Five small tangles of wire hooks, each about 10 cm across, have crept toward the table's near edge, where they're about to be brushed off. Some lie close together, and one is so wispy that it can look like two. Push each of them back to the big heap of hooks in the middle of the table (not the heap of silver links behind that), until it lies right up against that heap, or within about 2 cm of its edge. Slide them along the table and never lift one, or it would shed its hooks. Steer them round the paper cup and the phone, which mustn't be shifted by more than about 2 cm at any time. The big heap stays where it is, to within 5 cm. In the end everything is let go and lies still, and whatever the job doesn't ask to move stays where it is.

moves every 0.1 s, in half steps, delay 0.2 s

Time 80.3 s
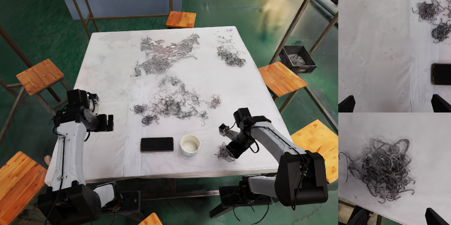C555 R573707331502600502576497565072 L422670347497590544600500507094

R509524461494496501500
R505520474
R504512484
R505508489502496502500
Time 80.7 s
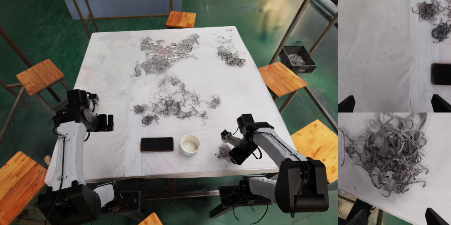C555 R575711326502600498575500566072 L422670347497590544600500507094

R505508489
R506508487
R504510484
R504504486
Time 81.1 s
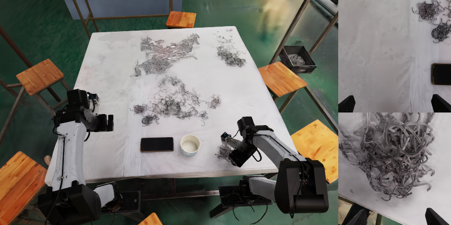C555 R575714325501600499575500567072 L422670347497590544600500507094

R501500488
R501494490
R501494490
R501494488
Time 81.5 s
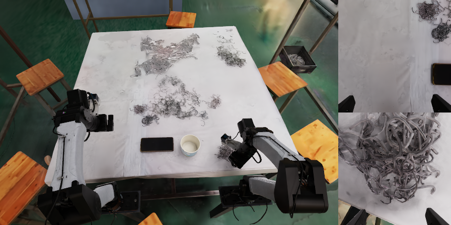C555 R576715325501600499574500567072 L422670347497590544600500507094

R501494488
R499494488
R499496488
R499498488
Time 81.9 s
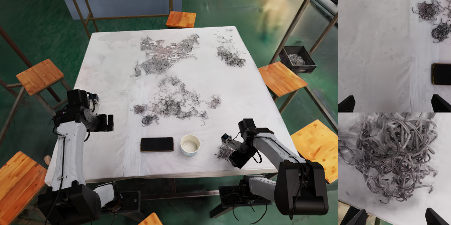C555 R576715325501600501574499567072 L422670347497590544600500507094

R499500490
R501500494
hold
hold
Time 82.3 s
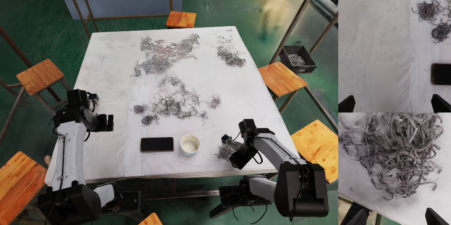C555 R576714323500600499574500567072 L422670347497590544600500507094

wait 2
R495510509
R490522519
R490532519
R492534517
R491526521506502501500
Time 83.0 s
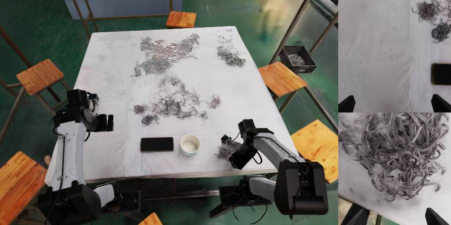C555 R575716323500600497574502568072 L422670347497590544600500507094

R489518525508502501500
R482516532506500501500
R475512541506500501500
R461506556508500503500
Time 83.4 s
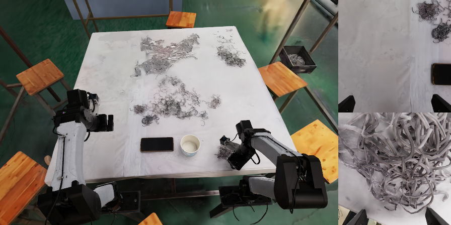C555 R575718323502600496574501567072 L422670347497590544600500507094

R450504569511502505500
R443504576513504508500
R438506579515506512500
R429506592515508512500
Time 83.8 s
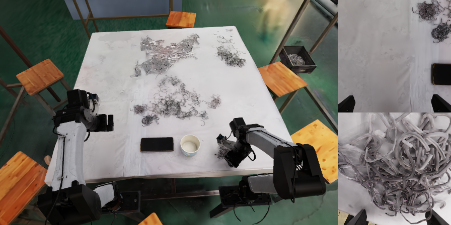C555 R573718326506600492574501568072 L422670347497590544600500507094

R431510591517510512500
R436504585517508512500
R436508583515506512500
R428508596515504512500
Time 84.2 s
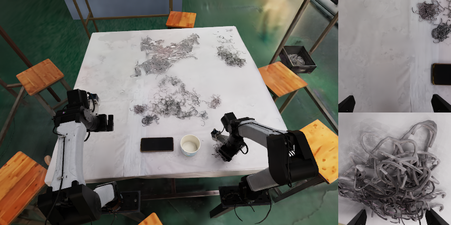C555 R567718333506600493575501566072 L422670347497590544600500507094

R431512591515500510500
R440514582513496510500
R440516580511492509500
R440520580511488509500
